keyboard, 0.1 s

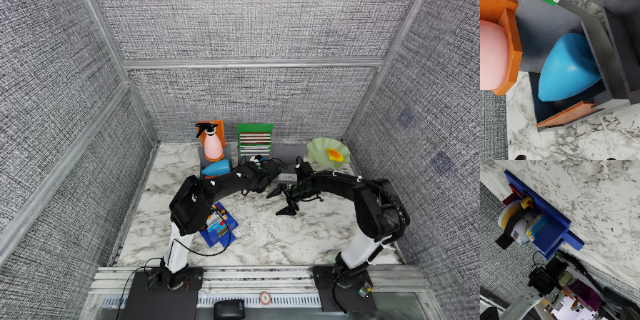R 130 749 405, -85 50 -17, 50 65 -58, 78. L -27 698 529, -47 56 68, 63 75 -18, 50. Camera 856, -1 75 66, 100 2 0

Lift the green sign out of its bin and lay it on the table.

L> d6 r3 w4 i2 e3 j3 x1
